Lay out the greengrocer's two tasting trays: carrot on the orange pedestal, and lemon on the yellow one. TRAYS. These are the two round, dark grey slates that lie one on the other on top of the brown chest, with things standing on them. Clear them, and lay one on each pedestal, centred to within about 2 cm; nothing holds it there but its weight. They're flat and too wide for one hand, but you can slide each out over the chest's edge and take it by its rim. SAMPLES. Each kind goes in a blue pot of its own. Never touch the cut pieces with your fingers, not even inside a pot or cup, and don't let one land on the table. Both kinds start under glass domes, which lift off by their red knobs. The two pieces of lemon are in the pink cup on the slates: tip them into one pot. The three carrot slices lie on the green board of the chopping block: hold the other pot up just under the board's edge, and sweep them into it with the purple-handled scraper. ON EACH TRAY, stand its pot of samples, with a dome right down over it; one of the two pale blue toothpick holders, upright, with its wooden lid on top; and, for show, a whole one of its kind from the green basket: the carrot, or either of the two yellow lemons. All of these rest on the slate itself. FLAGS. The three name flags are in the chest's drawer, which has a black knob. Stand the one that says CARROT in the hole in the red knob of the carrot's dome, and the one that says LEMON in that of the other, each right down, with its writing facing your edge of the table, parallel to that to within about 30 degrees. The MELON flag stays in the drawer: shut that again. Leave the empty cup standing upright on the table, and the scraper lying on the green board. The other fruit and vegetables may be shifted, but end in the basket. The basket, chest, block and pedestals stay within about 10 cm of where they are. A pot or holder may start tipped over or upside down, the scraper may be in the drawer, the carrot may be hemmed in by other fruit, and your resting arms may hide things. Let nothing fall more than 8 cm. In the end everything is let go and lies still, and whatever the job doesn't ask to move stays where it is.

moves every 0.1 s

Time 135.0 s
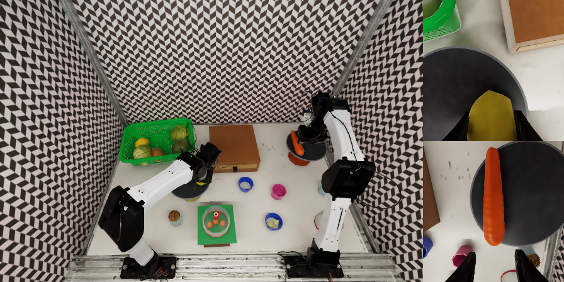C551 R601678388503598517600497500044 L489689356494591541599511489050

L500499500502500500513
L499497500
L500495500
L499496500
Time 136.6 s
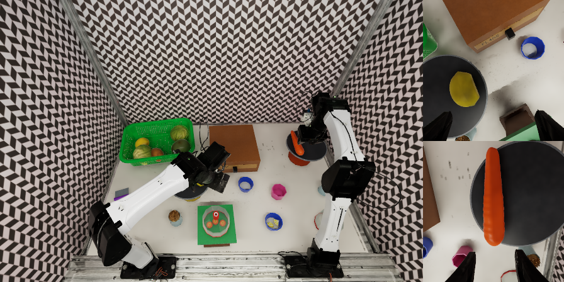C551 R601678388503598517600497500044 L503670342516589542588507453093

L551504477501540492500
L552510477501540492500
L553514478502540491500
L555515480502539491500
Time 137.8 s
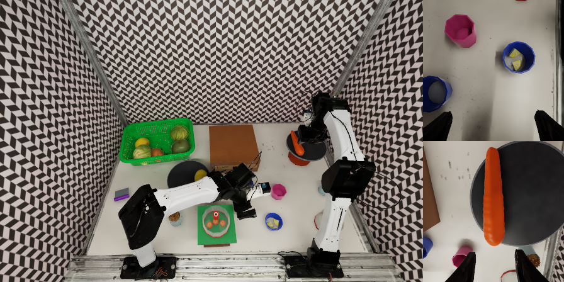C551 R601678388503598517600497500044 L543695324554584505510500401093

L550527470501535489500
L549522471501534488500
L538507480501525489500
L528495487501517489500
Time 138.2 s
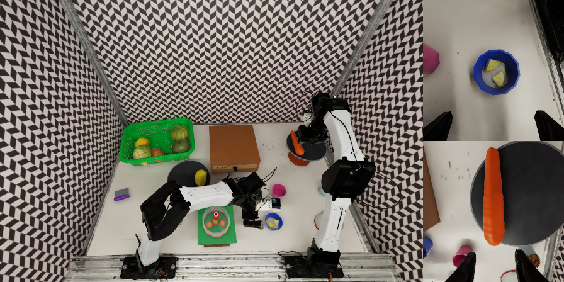C551 R601678388503598517600497500044 L553705317557582491485500401093

L517489493501510491500
L514489494500507493500
L512491494499506494500
L511491494499506495500
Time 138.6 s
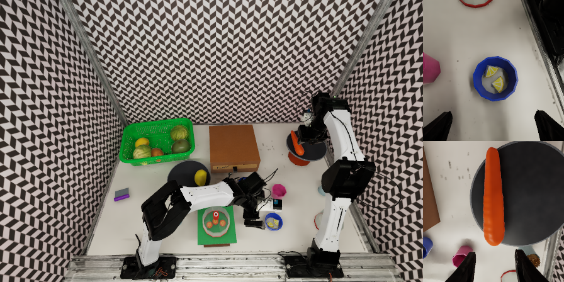C551 R601678388503598517600497500044 L555703317560580490481501402093

L509493495499505495500
L506497496499503497500
L502502497
L500503498
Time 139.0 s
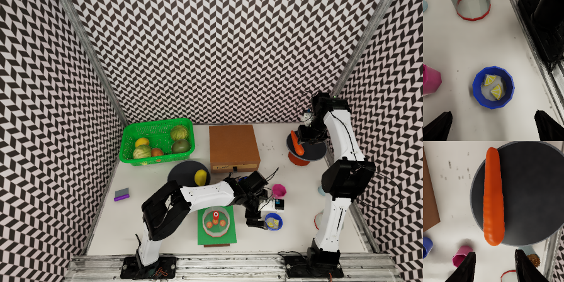C551 R601678388503598517600497500044 L557701316563577487478502403093

L499504500
L499502500
hold
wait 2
L506512500
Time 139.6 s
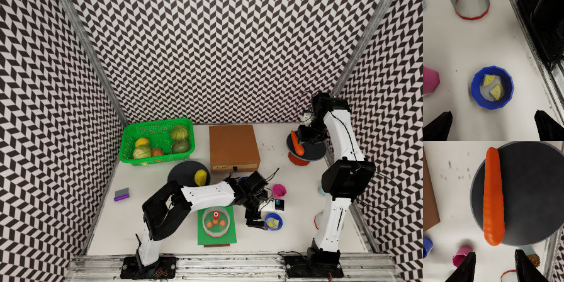C551 R601678388503598517600497500044 L557702316562577487477501403093

L512523498
L519534497
L523537497
L524529500
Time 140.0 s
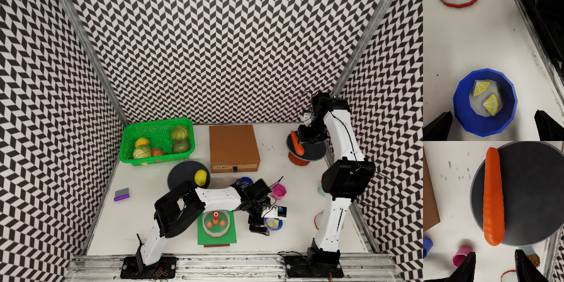C551 R601678388503598517600497500044 L561714312560578483475499403093

L525520503502497498500
L519507506502497497492
L512499507502496498492
L505496507502496499500
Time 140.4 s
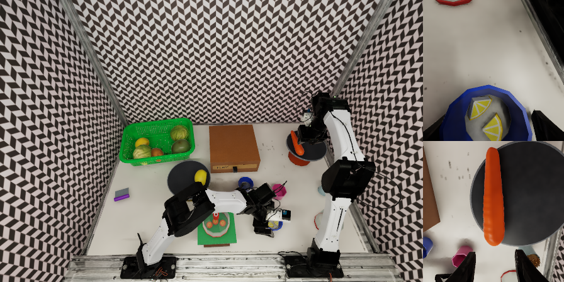C551 R601678388503598517600497500044 L566718312561578484475499403086

L503497506501497499500
L502497506501497500500
L502497505
L501498505501498500490
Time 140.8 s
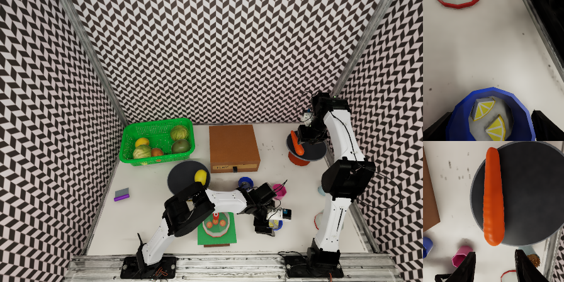C551 R601678388503598517600497500044 L567718313562577485476500403083

L500499503501498500490
L500500502501499500495
hold
hold
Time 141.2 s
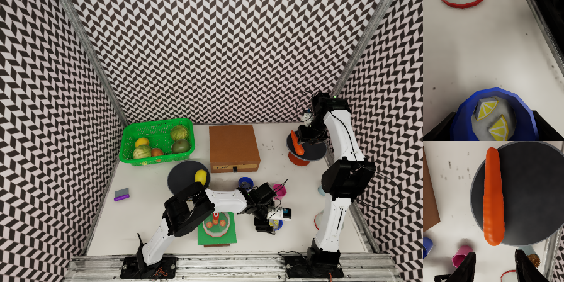C551 R601678388503598517600497500044 L567718314562578486478501403076

hold
L499500500500500500460
L499500500500500500460
L499500499500500500460
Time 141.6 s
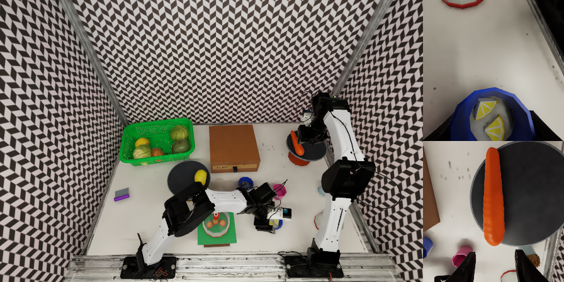C551 R601678388503598517600497500044 L567718314562578487478501403070

L499500500500500500460
L499500500500500500460
L499489499
L499478499
L499467499
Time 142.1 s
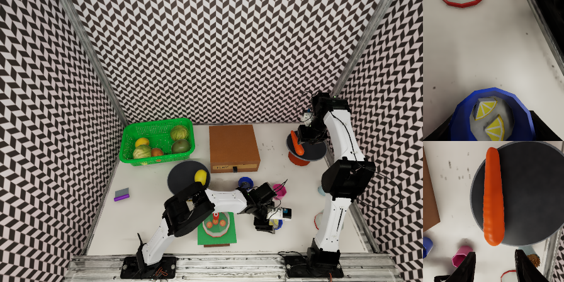C551 R601678388503598517600497500044 L566717313561578486478500403070

L499456499
L502459500
L502468500
L500481499
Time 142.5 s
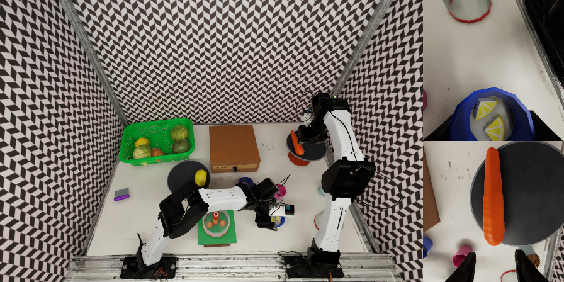C551 R601678388503598517600497500044 L567709314562578487478501402070

L499489498
L500488498
L501487499
L503487500
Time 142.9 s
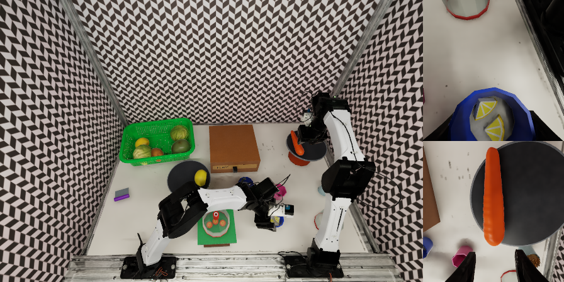C551 R601678388503598517600497500044 L566709314560579486478500402070

L503490500
L503495500
hold
L500502499
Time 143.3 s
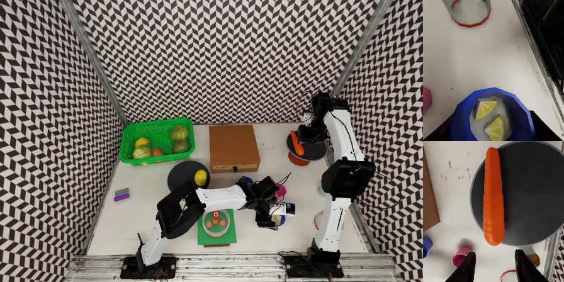C551 R601678388503598517600497500044 L567706314562578487478501403070

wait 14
L487491508499499500490
L474480517499497501490
L460466524499494501490
L450454531500491500490
L445451530501491500490
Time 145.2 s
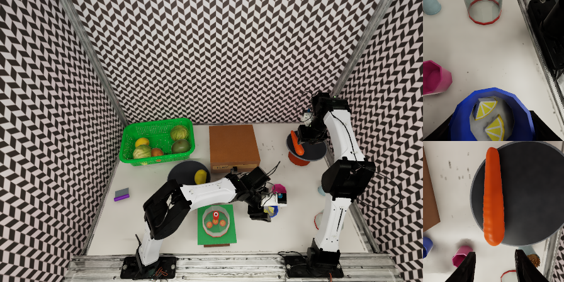C551 R601678388503598517600497500044 L557696321564577492486502401070

L443455524500491501490
L442463519499492503490
L440467517497493504490
L437470516497493504490
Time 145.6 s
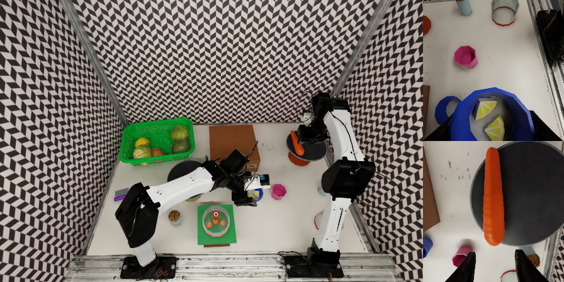C551 R601678388503598517600497500044 L541680330566575500497503400070

L435471515497493504490
L434473513497493504490
L433475511497494504490
L431480510497494503490
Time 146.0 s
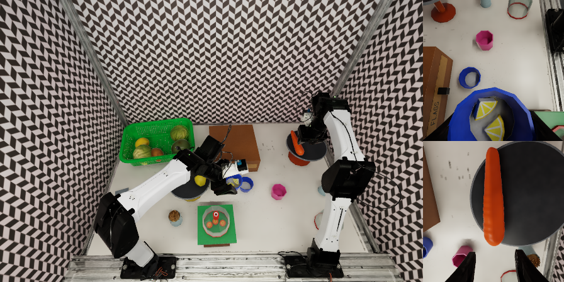C551 R601678388503598517600497500044 L521671337564576508509503400070

L431482509497494502490
L430487508498494502490
L430493505498495501490
L431503503498496501490
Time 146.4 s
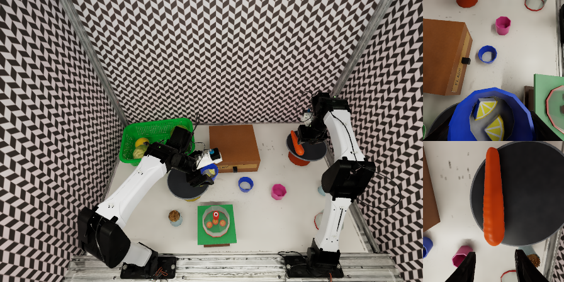C551 R601678388503598517600497500044 L498665344562576516521504402070

L432513501497496501490
L436524498496497501490
L440529497497498500490
L456530495
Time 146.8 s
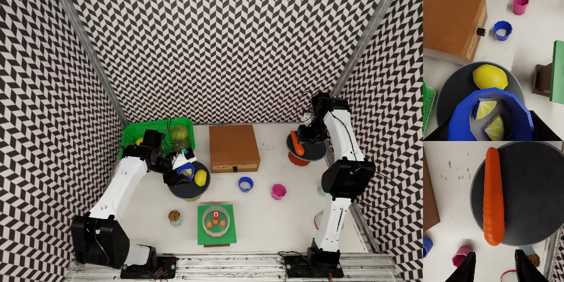C551 R601678388503598517600497500044 L476672347559578521531502405070

L472528494499503499490
L489525493499505498490
L497523495499504498490
L499523497499503498490
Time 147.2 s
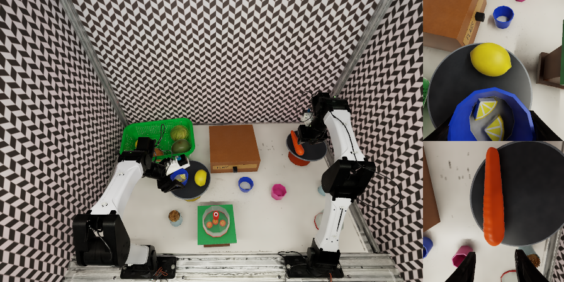C551 R601678388503598517600497500044 L471680346559578520530502404070

L499523499
L499524499
L499524499
L499518499
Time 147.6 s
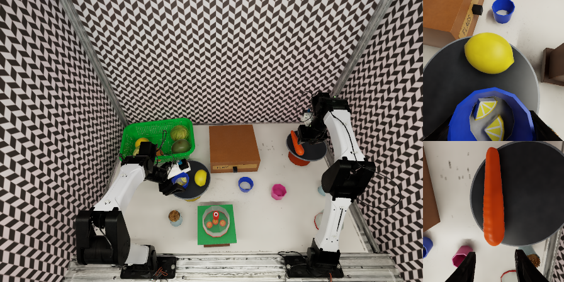C551 R601678388503598517600497500044 L471686346559578520529503404070

L499511499
L499506499
L499505497
L499505496497500498490
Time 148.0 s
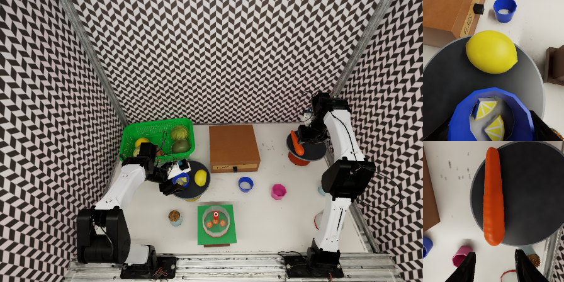C551 R601678388503598517600497500044 L471687347560577521529504404070

L499505495497500498490
L500504496
L500502497
L500500498
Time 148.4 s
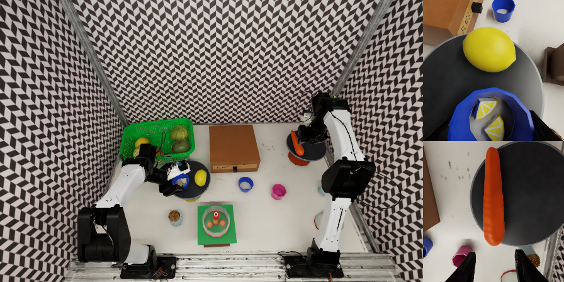C551 R601678388503598517600497500044 L471688346561577519528502404070

L500500498
hold
hold
hold
hold
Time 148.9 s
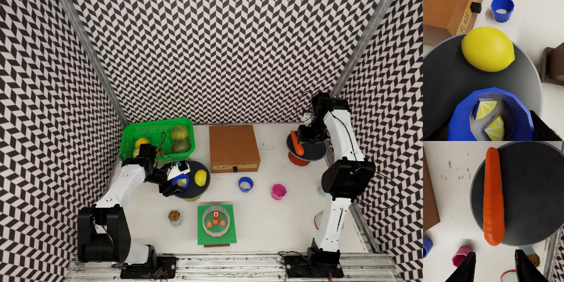C551 R601678388503598517600497500044 L471688346561577519528501404070

L500500500500500501518
L500500500500500501518
L500500500500500501516
hold
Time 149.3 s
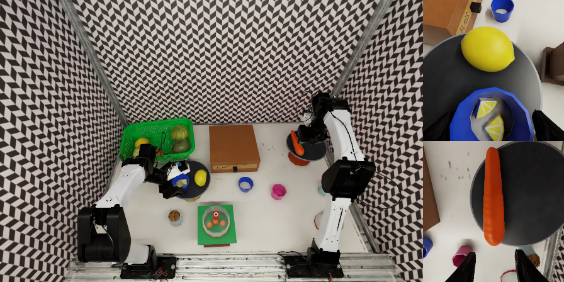C551 R601678388503598517600497500044 L471688345561577519528501404087

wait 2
L497495499
L493490499
L491485499
L488480500
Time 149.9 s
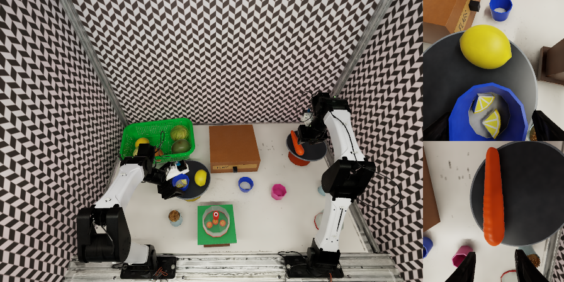C551 R601678388503598517600497500044 L470687345561577518529499404087

L489479500
L489478498
L490478497
L490477496
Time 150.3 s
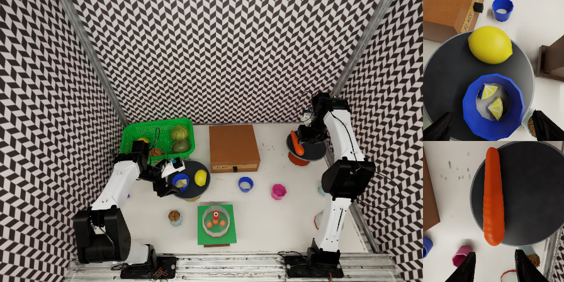C551 R601678388503598517600497500044 L466683345560578518529500404087

L490476496
L490476495
L488478482502498499500
L485480469502494499500
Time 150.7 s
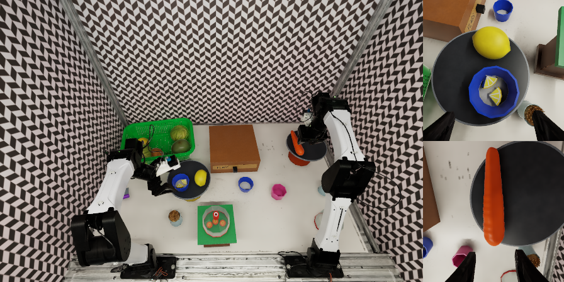C551 R601678388503598517600497500044 L462677343559578520531501405087

L483497454502489499489
L484517444500487498489
L487539445499487498494
L490548452499488499500
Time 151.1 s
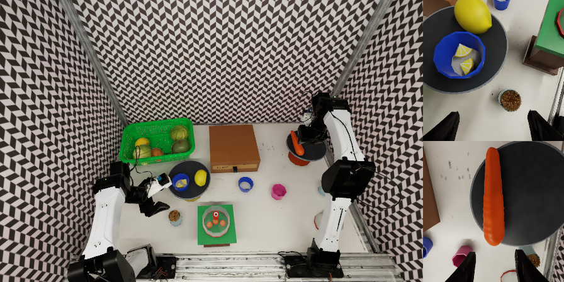C551 R601678388503598517600497500044 L456684324556578528546499411077

L492548461501491499500
L492545467504493500500
L494527483505497501500
L498511494505501501500
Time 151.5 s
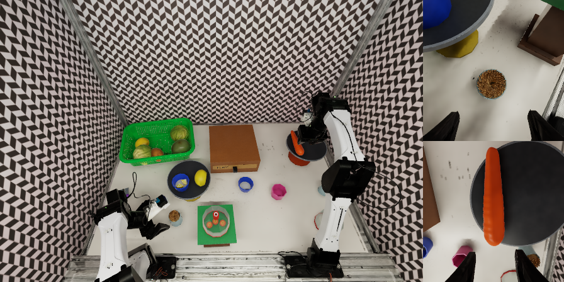C551 R601678388503598517600497500044 L454698313553578532555497416077

L500499504505503501500
L500498504504502500500
L500498503503501500500
L501498502503501500500
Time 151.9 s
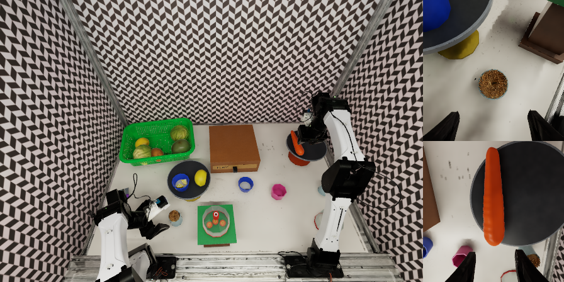C551 R601678388503598517600497500044 L454698314553578533553500415077

L501498502
L501499501
hold
hold
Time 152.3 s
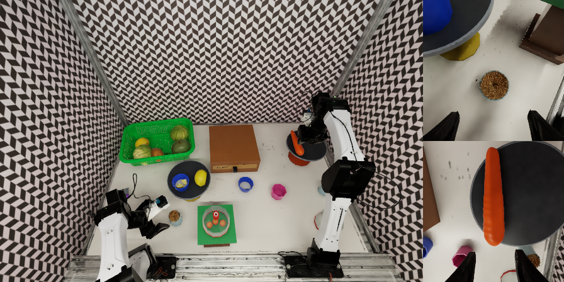C551 R601678388503598517600497500044 L454698314553577534553501415077

hold
hold
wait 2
L502505501
L505510502
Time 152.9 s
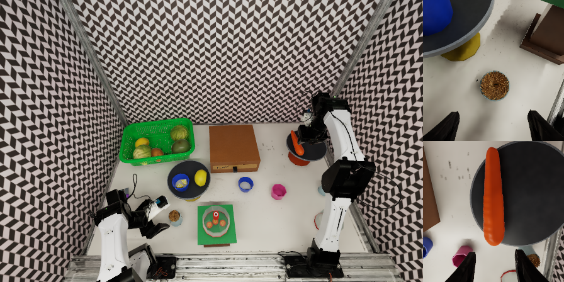C551 R601678388503598517600497500044 L454698314553577535553502415077

L506514504
L506515506
L504515508
L504515509
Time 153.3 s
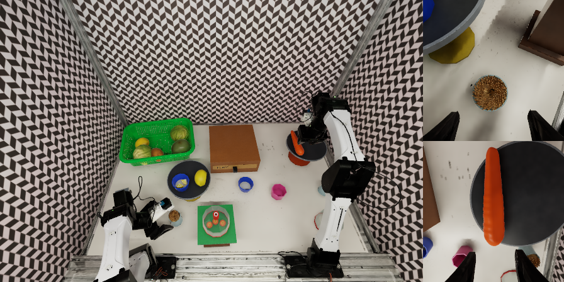C551 R601678388503598517600497500044 L458703315555577533551501414077

L504516509
L503516509500497501500
L503516510500497501500
L502515511500497501500
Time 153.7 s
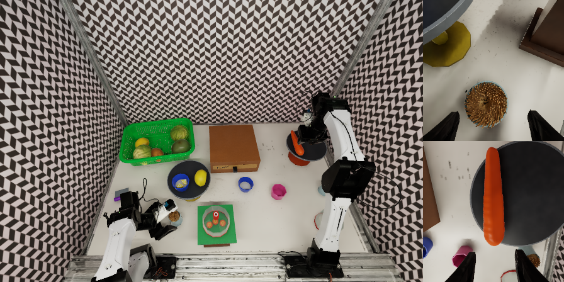C551 R601678388503598517600497500044 L460708315556576533550500414077

L503515512501497502500
L504515512500496502500
L504515512501496503500
L503515513501496503500
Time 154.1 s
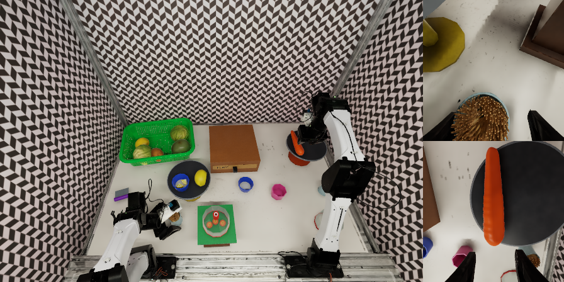C551 R601678388503598517600497500044 L464712316557576531549499413077

L499511512501495503490
L496506511501495503490
L494503509501495503495
L494502507500497503500
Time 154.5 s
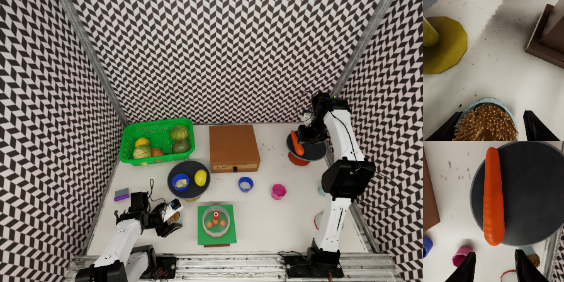C551 R601678388503598517600497500044 L464714318557575533551499414067

L495503505500497503500
L495503504500498503500
L496502504500498503489
L497501502500499502489
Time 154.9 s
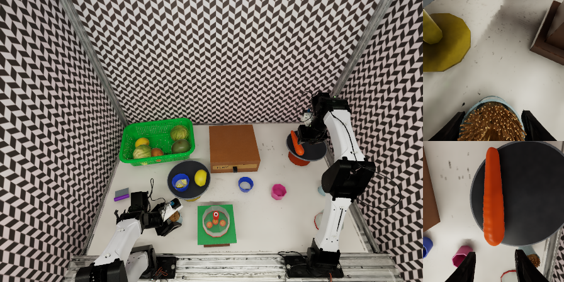C551 R601678388503598517600497500044 L463714319555577534552500415060

L498501501500499501494
hold
hold
hold
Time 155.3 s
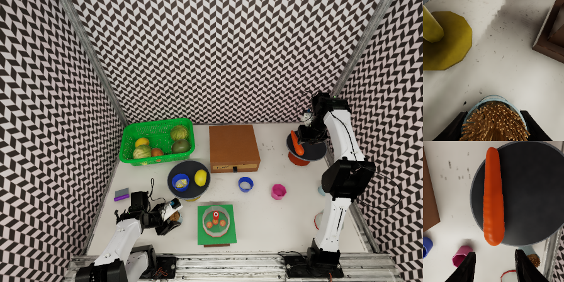C551 R601678388503598517600497500044 L463715319554577534553501415057

L500500500500500500460
L501500500500500500460
L501500499500500500460
L501499500500500500460
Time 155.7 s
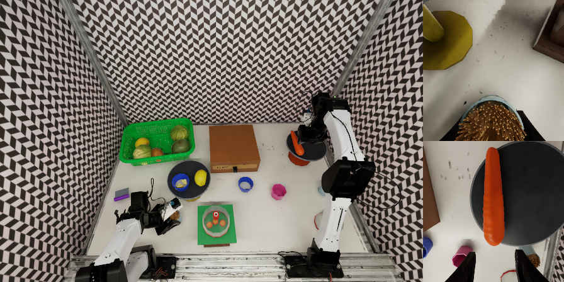C551 R601678388503598517600497500044 L463715319554577534553501415048

L501499500500500500460
L500494499
L500488500
L500483500
